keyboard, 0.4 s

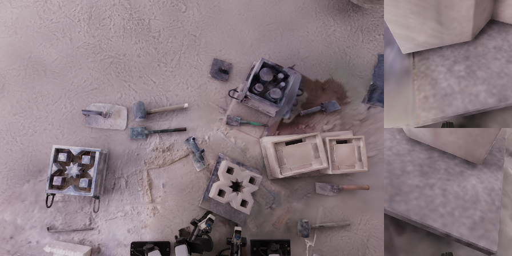R 325 1365 -369, 18 57 80, 98 -20 -8, 0. L 166 1351 -293, 49 51 71, 81 5 -59, 0. Camera 1377, 6 99 12, 100 -6 0

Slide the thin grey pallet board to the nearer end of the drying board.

R> d2 f1 w1 l1 L> a1 f1 l1
